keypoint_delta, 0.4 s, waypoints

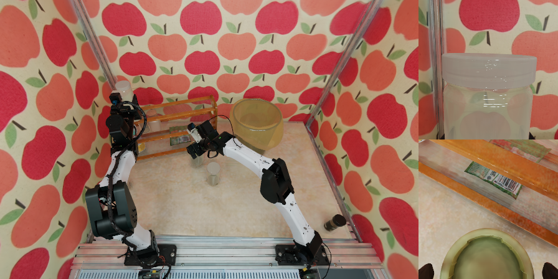R -65 734 585, -47 74 49, 71 0 70, 95. L -335 472 628, -11 -27 96, 99 -1 12, 54. Camera 883, 0 76 65, 100 0 0

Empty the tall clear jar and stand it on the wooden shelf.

R497508502497499497504500502 L499503501485502498521502503
